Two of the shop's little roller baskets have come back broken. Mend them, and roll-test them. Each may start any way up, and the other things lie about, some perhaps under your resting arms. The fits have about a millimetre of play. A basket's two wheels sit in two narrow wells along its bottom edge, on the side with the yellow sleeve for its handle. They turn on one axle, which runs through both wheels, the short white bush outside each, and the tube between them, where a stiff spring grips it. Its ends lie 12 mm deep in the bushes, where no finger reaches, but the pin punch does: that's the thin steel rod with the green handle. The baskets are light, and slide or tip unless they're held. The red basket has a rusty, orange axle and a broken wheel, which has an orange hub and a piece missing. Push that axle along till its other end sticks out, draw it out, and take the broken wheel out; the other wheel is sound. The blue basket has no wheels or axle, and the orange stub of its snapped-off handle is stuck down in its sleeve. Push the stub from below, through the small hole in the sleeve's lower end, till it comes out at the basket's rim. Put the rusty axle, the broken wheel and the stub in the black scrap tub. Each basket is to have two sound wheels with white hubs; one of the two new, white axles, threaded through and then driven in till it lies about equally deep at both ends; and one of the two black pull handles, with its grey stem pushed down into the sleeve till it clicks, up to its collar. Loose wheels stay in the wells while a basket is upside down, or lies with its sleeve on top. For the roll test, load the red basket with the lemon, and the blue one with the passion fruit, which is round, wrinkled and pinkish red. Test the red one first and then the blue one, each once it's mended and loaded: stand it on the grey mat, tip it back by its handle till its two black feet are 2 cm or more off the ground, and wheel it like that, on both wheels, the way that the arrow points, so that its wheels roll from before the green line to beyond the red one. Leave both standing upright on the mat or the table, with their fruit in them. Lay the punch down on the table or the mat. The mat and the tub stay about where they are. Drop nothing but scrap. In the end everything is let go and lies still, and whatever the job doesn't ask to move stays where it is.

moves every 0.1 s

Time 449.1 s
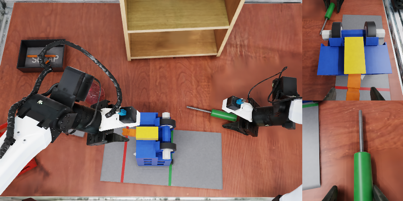C568 R557711321430569516524503597045 L484674301570572500498502400045

R511476506504500502500 L500514499499499503500
R511474508505500502500 L500515498499499504500
R510472510507500503500 L500515498499499504500
R509472511508500503500 L499515498499498504500
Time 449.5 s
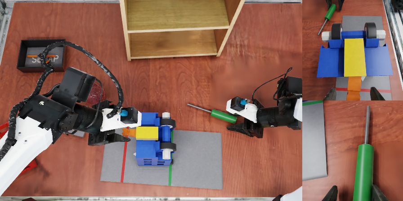C568 R560709319430571513524505597045 L485675301570571500498502400045

R509473512508500503500 L499515499498498504500
R508473512508500503500 L499515499498498504500
R508473513508500503500 L499514499499499504500
R506475512508501503500 L498514499499499504500
